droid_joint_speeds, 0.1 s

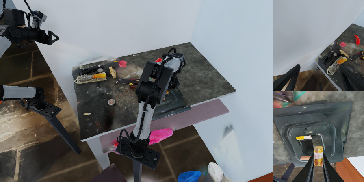R joints -4 106 80 -57 -5 -43, 371 -319 86, 14 8 -99, 63 -78 2, 20. L joints 18 51 65 -48 16 9, 277 350 313, 84 -2 -54, -1 -100 2, 94. Camera -246 -417 806, 58 27 -77, 42 -91 0

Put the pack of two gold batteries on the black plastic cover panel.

[0.01, 0.03, -0.25, 0.29, -0.01, -0.01, 0.85, 0.00, 0.00, 0.00, 0.00, 0.00, 0.00, 0.00]
